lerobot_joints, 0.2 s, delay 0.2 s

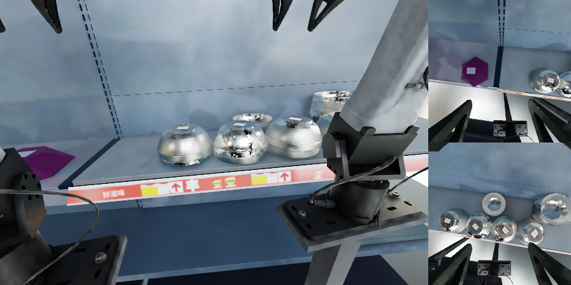R joints -12 76 99 -85 -7 -11, 271 -267 317, 47 2 -88, 2 -100 -2, 92. L joints 13 76 99 -83 5 12, 276 277 325, 50 2 -86, -1 -100 -3, 91. Camera -171 20 244, 90 -16 -41, -20 -98 -5
{"right_j1.pos": -11.8, "right_j2.pos": 76.5, "right_j3.pos": 98.6, "right_j4.pos": -85.0, "right_j5.pos": -6.8, "right_j6.pos": -11.4, "right_grip.pos": 100, "left_j1.pos": 12.7, "left_j2.pos": 76.4, "left_j3.pos": 99.1, "left_j4.pos": -83.1, "left_j5.pos": 5.1, "left_j6.pos": 12.3, "left_grip.pos": 99}

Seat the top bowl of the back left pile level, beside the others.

{"done": true}
